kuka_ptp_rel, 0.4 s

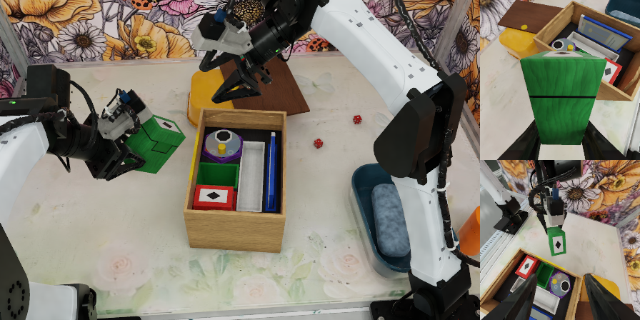R joints 33 122 136 -75 -48 -65, 332 57 300, -13 79 -60, 95 27 14, 69. L joints 0 71 57 -51 35 54, 278 210 184, 35 -57 -74, -87 -49 -3, 48. Camera -240 47 813, 61 -4 -79, -6 -100 0

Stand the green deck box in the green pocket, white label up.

R: PTP_REL {A1 0.44, A2 2.12, A3 2.11, A4 -1.99, A5 -1.59, A6 -2.88}
R: GRIP(69.9)
L: PTP_REL {A1 -1.18, A2 0.23, A3 0.45, A4 0.69, A5 1.11, A6 0.93}
L: GRIP(5.1)
